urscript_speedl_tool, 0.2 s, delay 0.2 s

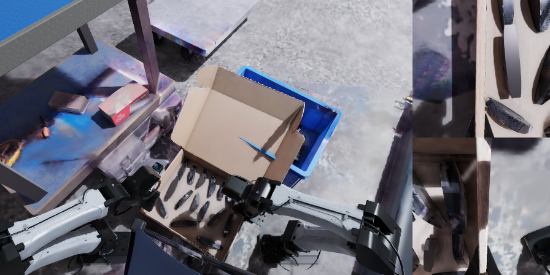R 146 828 178, -2 100 0, 87 2 -50, 5. L -184 833 249, 18 93 31, 87 0 -50, 6. Camera 884, 1 86 51, 100 -1 0

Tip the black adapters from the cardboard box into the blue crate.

speedl(in_tool([0.005, 0.072, -0.071, -0.31, 0.04, -0.01]), a=5) # right
rq_move(255) # right
speedl(in_tool([-0.050, -0.031, -0.065, 0.17, -0.26, -0.03]), a=5) # left
rq_move(255) # left
